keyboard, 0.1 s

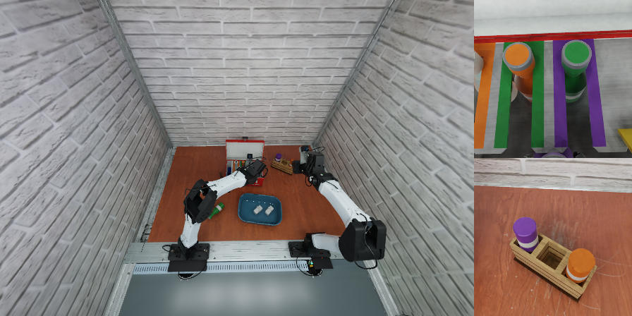R 344 687 527, -5 58 82, 100 0 6, 47. L 69 774 526, -2 71 71, 100 5 -3, 23. Camera 906, 0 77 63, 100 0 0

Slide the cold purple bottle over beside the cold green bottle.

L> x23
